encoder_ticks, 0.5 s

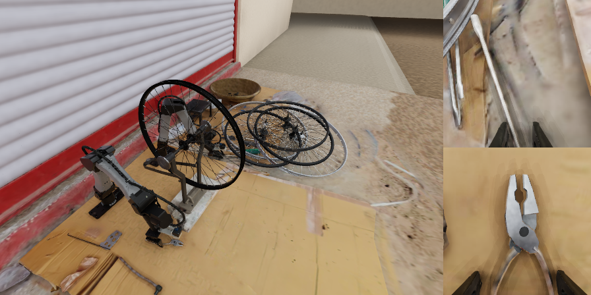R joints -4 111 70 -36 -3 -11, 396 -228 13, 24 3 -97, 13 -99 0, 73. L joints 34 106 35 28 9 31, 348 412 -6, 68 27 -68, 9 -95 -29, 24. Camera 837 -520 887, -37 70 -61, 88 47 0
2006,3307,2845,1644,2017,1920,73,2432,3249,2441,2362,2147,2404,24

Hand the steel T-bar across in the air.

2007,3303,2837,1637,2021,1921,73,2458,3245,2448,2311,2190,2401,16
